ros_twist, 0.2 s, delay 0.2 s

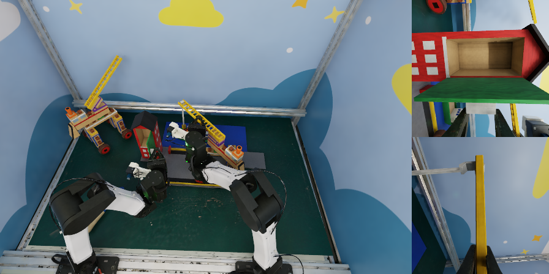R 496 -53 250, 100 -6 3, -3 -2 100, 10. L 387 111 159, 98 20 0, 0 -1 100, 30. Camera -115 -76 901, 62 -1 -78, 3 -100 3

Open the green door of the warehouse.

right_twist: {linear: {x: 0.000, y: 0.000, z: 0.000}, angular: {x: 0.00, y: 0.00, z: 0.00}}
right_gripper: {position: 0.006}
left_twist: {linear: {x: 0.001, y: 0.003, z: -0.001}, angular: {x: 0.00, y: 0.00, z: 0.00}}
left_gripper: {position: 0.029}
